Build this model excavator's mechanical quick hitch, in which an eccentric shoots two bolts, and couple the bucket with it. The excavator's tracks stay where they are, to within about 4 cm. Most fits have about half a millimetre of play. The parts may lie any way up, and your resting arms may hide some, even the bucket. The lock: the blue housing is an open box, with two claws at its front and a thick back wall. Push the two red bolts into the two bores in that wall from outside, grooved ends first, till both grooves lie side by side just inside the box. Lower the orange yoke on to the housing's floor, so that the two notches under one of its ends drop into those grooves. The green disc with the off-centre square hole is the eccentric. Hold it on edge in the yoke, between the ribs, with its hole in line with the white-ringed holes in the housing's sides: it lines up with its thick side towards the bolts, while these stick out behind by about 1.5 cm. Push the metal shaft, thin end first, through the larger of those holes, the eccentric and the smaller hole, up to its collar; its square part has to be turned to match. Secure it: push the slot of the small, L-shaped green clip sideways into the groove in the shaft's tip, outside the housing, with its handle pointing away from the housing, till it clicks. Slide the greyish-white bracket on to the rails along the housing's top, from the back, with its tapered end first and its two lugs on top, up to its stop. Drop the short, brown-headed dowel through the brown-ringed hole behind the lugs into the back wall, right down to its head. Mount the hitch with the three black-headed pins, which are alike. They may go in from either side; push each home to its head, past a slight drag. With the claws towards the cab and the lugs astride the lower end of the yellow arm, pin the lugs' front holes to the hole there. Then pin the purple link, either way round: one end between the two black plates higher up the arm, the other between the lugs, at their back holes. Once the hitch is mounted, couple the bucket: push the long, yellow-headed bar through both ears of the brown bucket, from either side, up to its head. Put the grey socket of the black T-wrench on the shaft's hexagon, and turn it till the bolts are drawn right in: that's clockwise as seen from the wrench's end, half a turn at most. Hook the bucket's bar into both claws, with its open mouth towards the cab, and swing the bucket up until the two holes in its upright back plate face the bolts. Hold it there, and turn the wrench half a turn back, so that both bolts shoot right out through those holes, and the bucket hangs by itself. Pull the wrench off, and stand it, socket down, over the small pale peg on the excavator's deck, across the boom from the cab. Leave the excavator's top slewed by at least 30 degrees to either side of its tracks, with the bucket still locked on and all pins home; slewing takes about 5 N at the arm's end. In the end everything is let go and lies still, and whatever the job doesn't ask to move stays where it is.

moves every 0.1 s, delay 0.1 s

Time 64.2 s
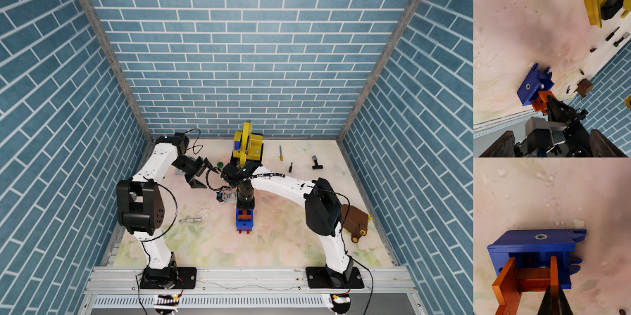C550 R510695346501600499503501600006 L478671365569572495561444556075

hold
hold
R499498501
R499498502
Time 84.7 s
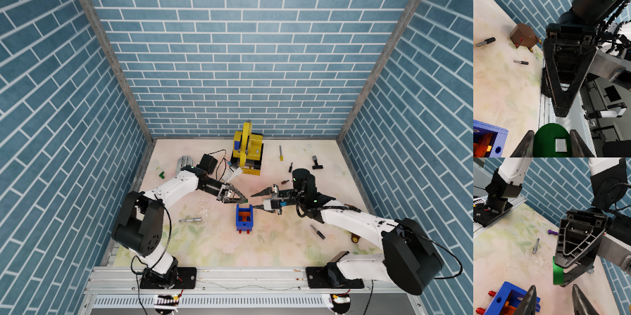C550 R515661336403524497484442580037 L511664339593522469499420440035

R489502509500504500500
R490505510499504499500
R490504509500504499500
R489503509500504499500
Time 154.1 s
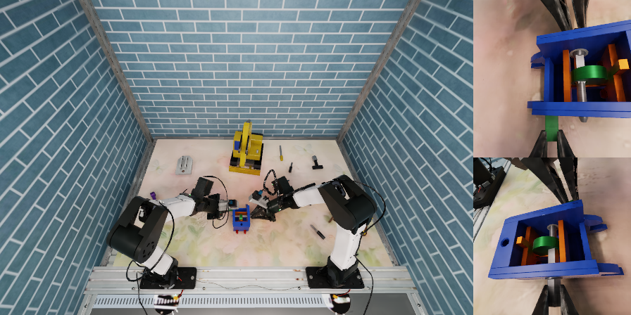C550 R518709343418553481497531595013 L493708351563575520502524403011

R501505500499502497490 L502504476492505500490
R501505500499502497490 L501505477492504500490
R501505500499502497490 L501506481492504500490
R501505500499502497490 L501507485493503500490
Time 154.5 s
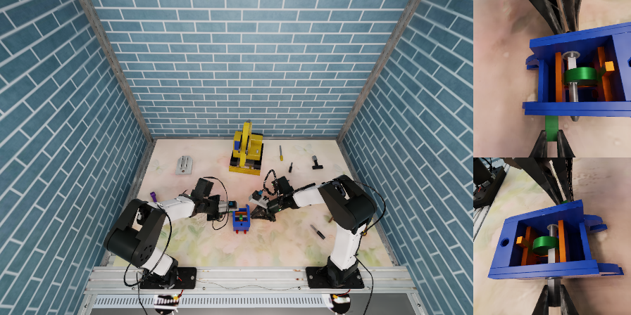C550 R518709343418553481497530595013 L493708348563576517501522402011

R501505500498502497490 L500505491496502500490
R501505500498502497490 L500504491496502500490
R501505500499502497490 L500504491496502500490
R501505500498502497490 L500504492496502500490
R501505500498502497490 L500504492496502500490
R501505500498502497490 L501504492496502500490
R501505500498502497490 L500504492496502500490
R501505500498502497490 L500504492496502500490
R501505500498502497490 L500504492496502500490
R501505500498502497490 L500504492496502500490
R502502501499501498490 L499502497498501500490
R502499501499500500490 L499501501499500500490
R502498501499500500524 L499500503
R501497501500500500524 L499499505500500500490
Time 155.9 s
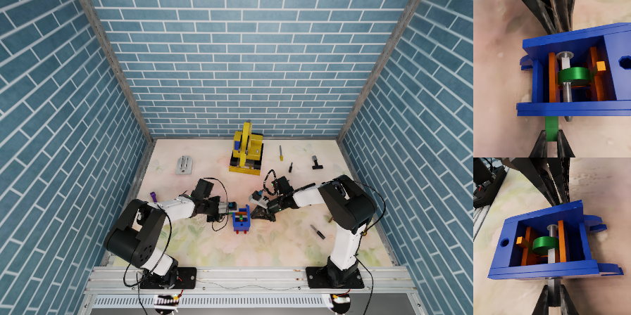C550 R518709343418554481497530595014 L493708347563576516500520402011

R500496500499500500519 L499498506501499500514
R495486501501499505500 L496497514505498501513
R498483501500498505500 L494496513504498502512
R502480499499498505500 L491493517506498502500
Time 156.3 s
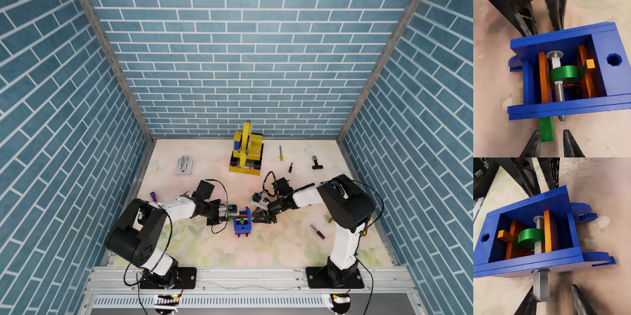C550 R520712342421558480499532595035 L494709342564576507497512401023

R509473500499498505500 L485485520507497503500
R516466502498499505500 L481476524508497502500
R515460506500499506500 L476467535510493502500
R510453509502498509500 L473460546512489502500
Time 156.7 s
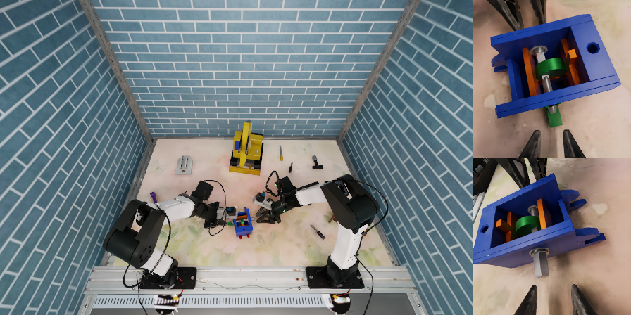C550 R526712342423560479502535594035 L492708338564577500494504400024

R500451513505497511500 L470464556512483503500
R494452516506497513500 L467469560510478504500
R489458512505497513500 L472479552510481505500
R488462520505497513500 L470482555509477506500
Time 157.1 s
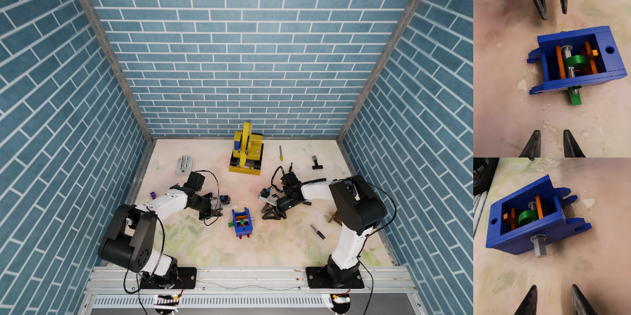C550 R530708344424562479503535594035 L486700345564577506505504400024

R487463529504498513500 L465484560507473507500
R486464535505498513500 L458483568506468509540
R487470524503498513500 L463486561508474509540
R487472516502498513500 L462488559507474509521
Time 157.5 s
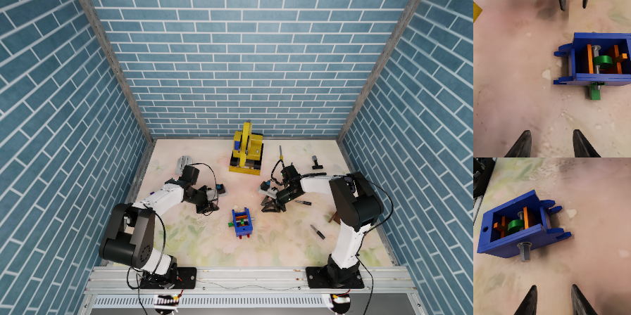C550 R530705352424562481503532595035 L481697353561578514523499403053

R487473510502498513500 L458489559506472510500
R486471511503498513500 L452487567505467510500
R486470509503498513500 L458487559507473510500
R486470508503499513500 L457488558507473510500
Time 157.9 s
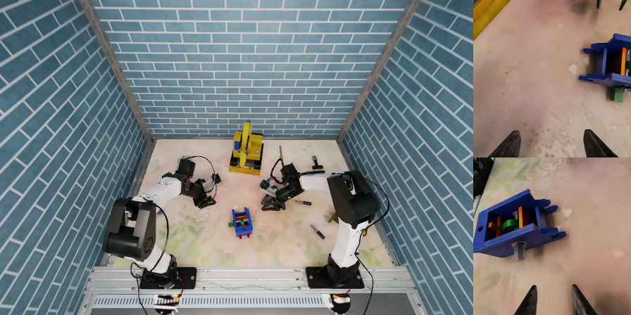C550 R530705353425562480502533594035 L475696361556581520540494409063

R487470508503499513500 L454489559506471511500
R487471508503499513500 L448489565505467511500
R487472507502499513500 L453489557507473511500
R488474505502499512500 L452489556506472511500
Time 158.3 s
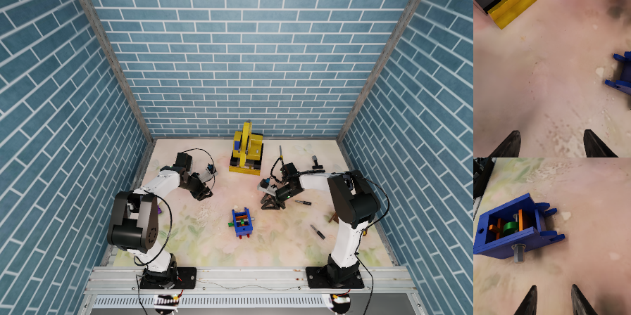C550 R530704354424561481501532595035 L469696370549584525557491418063

R491479502501499510500 L450490557505471512500
R494483500500499508500 L444490564505467512500
R496487499500499506500 L450490555507472512500
R497493499500500503500 L448492552506472512500
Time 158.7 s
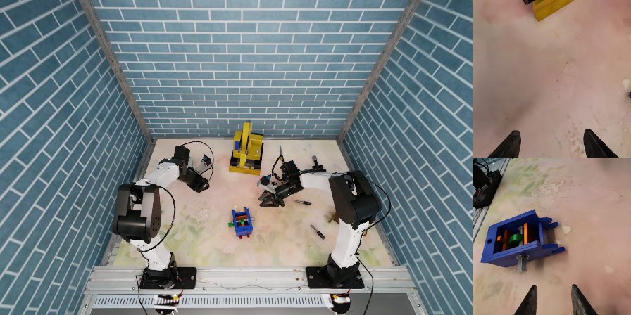C550 R528699355419556481498530595035 L463696379541587528572488431063

R499497499 L446492553505470512500
L441492561504467512500
R500503498 L447492553506473512500
R501503498 L446492551506473512500
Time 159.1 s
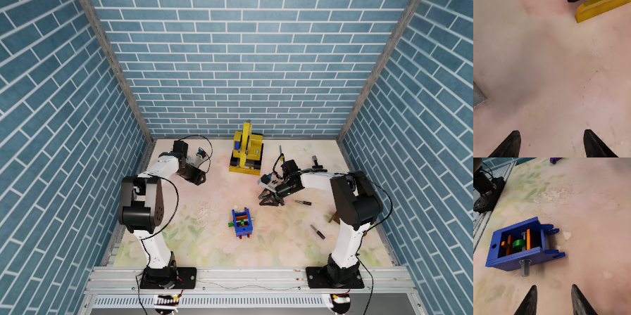C550 R527697355418553481497530595035 L457697387532590529584487447063

R501503498 L444494551505471512500
R501503498 L439494558504468513500
R501503498 L444493549506473513500
R501503498 L445494546506474513500
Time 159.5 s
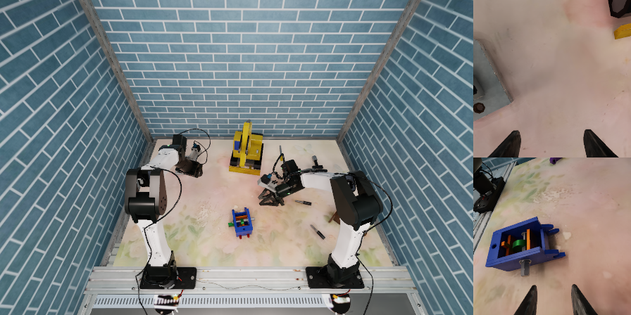C550 R527697355418553481497530595035 L451699396525592529592487464063

R501503499 L446494543505475513500
R501503499 L446493547506476512500
R501502500 L445494544506477512500
R501502500 L447494537506478512500
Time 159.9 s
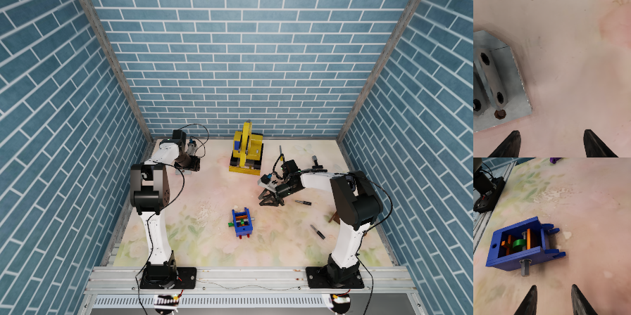C550 R527697355418553481497530595035 L447700403518594528597488478063

R501502500 L450492536507480513500
R501502500 L452492534507482513500
R501502500 L453491532508483513500
R500502499 L455491529508485512500
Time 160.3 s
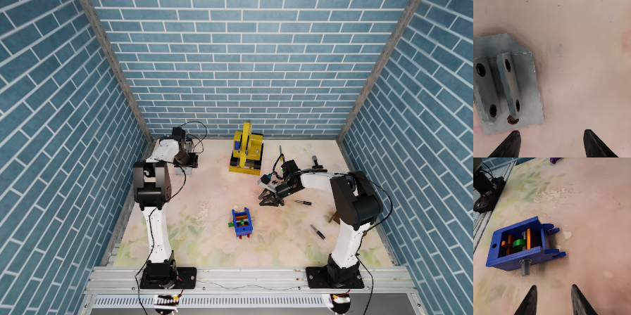C550 R527697355418553481497530595035 L444702407514596526599489489063

R500502499 L455491529509486512500
L455490531510487512500
L455490533510487512500
L455490532510488512500
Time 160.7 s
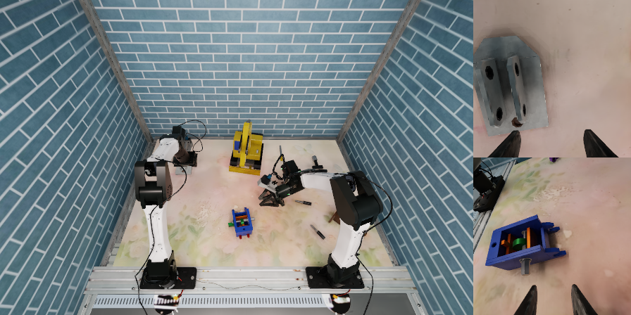C550 R527698355418554481498530595035 L442702409512596525599489493063

L457489529510489512500
L458489525510490512500
L459489524510490512500
L459489525511490512500
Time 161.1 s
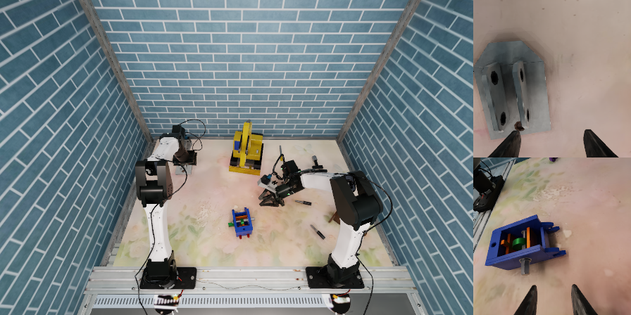C550 R527698355418554481498530595035 L442702410512596525599489495063

L459489525511491512500
L463490524510492511500
L472491520508494510500
L484495514506496508500
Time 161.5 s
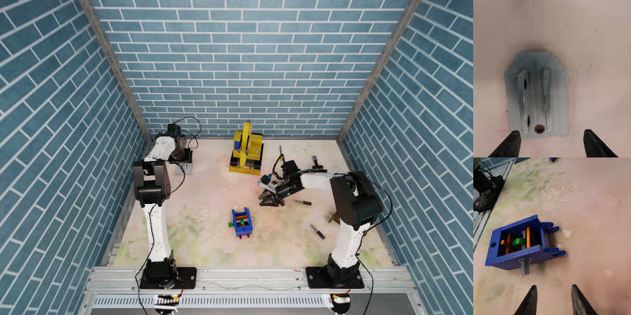C550 R527698355418554481498530595035 L434700414506595530600494501063

L493499507503498506500
L497501502501499503500
L499502499
L500502498
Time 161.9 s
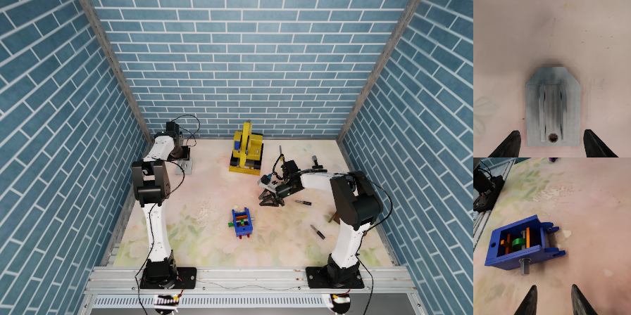C550 R527698355418554481498530595035 L431699417499594535600499504063

L502503497
L502503497
L502503497
L501502498
L501501498
L501501498
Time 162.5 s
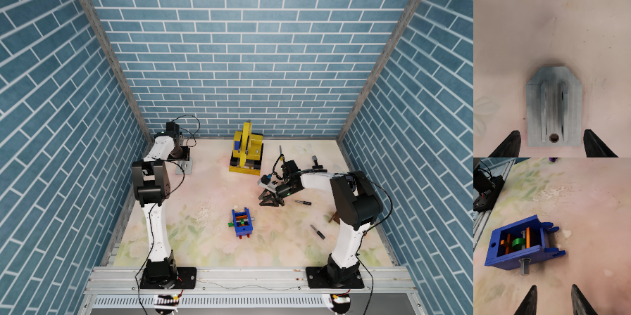C550 R527698355418554481498530595035 L431700417499594534600500504063

L501501498
L501501498
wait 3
L502505501
L504509504501501500500
L504515506
L504517507
L504516509
L504509509
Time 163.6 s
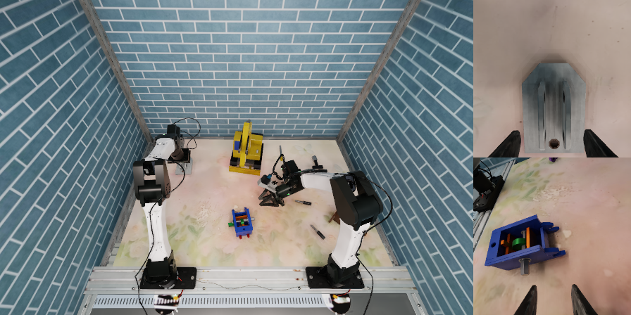C550 R527698355418554481498530595035 L431704416499595533600500504063

L504506509503501500500
L503505508
L503507508
L504509507
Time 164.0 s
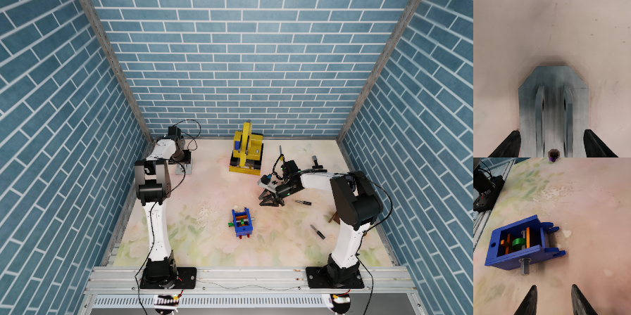C550 R527698355418554481498530595035 L431707417499594533600500504063

L504509506
L504507505
L503503505
L503501506
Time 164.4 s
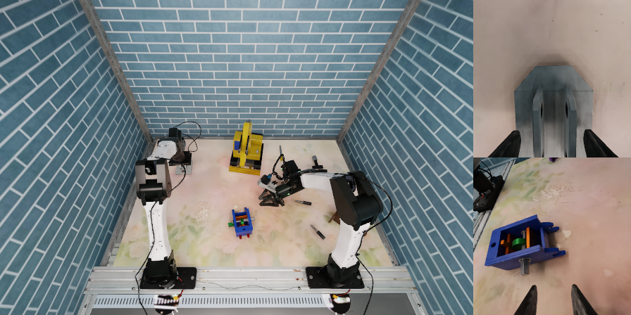C550 R527698355418554481498530595035 L431710417499594533600500504063

L504500506
L504500505
L503500505
L504500505
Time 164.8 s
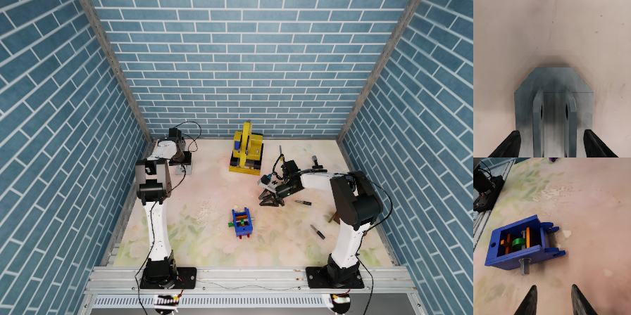C550 R527698355418554481498530595035 L431710418499594534600500504063

L503500504
L503500503
L501499502
hold
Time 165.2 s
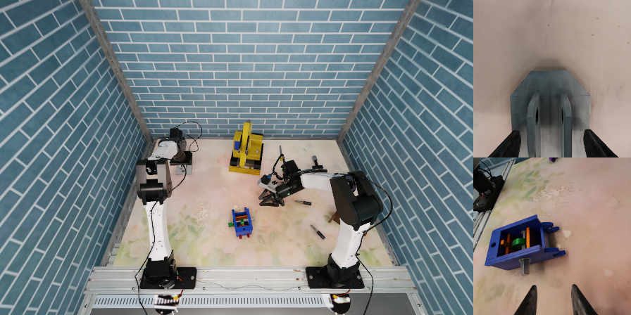C550 R527698355418554481498530595035 L432710418499594534600500503063

hold
hold
hold
L500499500499500500460
L500500500499500500460
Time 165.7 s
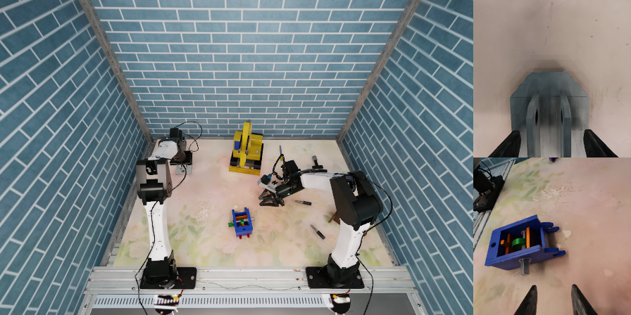C550 R527698355418554481498530595035 L432710419499594535600500503054

L500499500499500500477
L500499500499500500490
L500499500499500500489
L500499500500500500489
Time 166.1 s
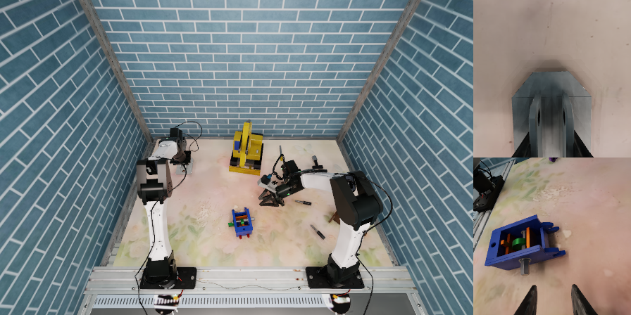C550 R527698355418554481498530595035 L432710419499594534600500503033

R504505512507500504465 L501491496499500500490
R508511524514500508465 L502482493
R506517532518502511485 L510474484500499500490
R503522534519503513500 L517465477
